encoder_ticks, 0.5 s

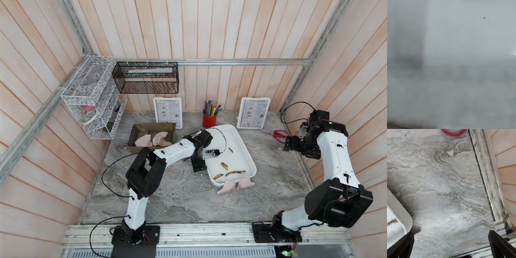R joints -21 87 85 -73 0 0, 294 -415 199, 24 -9 -97, -36 -93 0, 94. L joints -41 116 85 -45 -3 39, 335 25 44, 21 -11 -97, -97 -18 -19, 93. Camera -110 52 879, 63 0 -78, -1 -100 -1
1813,3034,3015,1213,2053,2051,94,1585,3370,3020,1534,2015,2493,93

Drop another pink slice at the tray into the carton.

1813,3034,3015,1213,2053,2051,94,1585,3379,2997,1561,2019,2493,94
